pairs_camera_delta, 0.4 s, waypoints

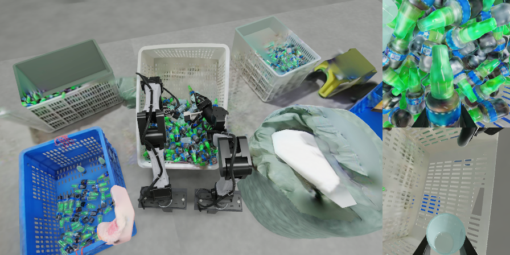R 28 -149 971, -51 -78 37, -17 -33 -93, 28. L -163 -34 1045, 2 63 78, -28 75 -60, 30. Camera 1304, 2 -50 -87

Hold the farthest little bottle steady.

R: rotation rx=+0.0 ry=+0.0 rz=+0.0 grip=-28 | L: position x=+3 y=-29 z=-46 rotation rx=+6.2 ry=-2.2 rz=-13.7 grip=-30
